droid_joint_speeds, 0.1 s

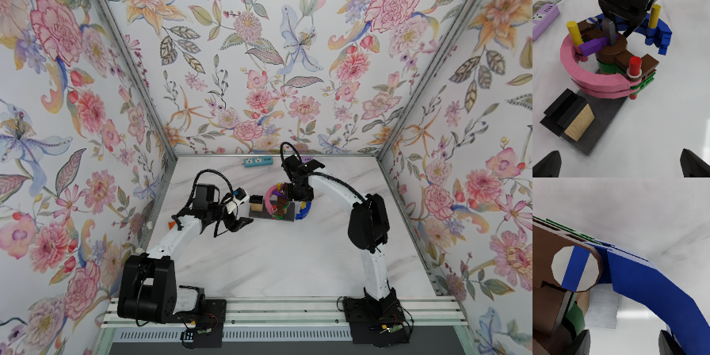R joints 33 124 111 -67 7 33, 399 -72 101, 21 -2 -98, -2 -100 1, 49. L joints -7 78 47 -19 46 40, 309 143 153, 35 -77 -53, -91 -42 1, 86. Camera -128 70 892, 63 -1 -77, -1 -100 0

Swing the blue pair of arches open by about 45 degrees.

[-0.01, -0.01, 0.00, -0.01, 0.01, -0.02, 0.47, 0.00, 0.00, 0.00, 0.00, 0.00, 0.00, 0.08]
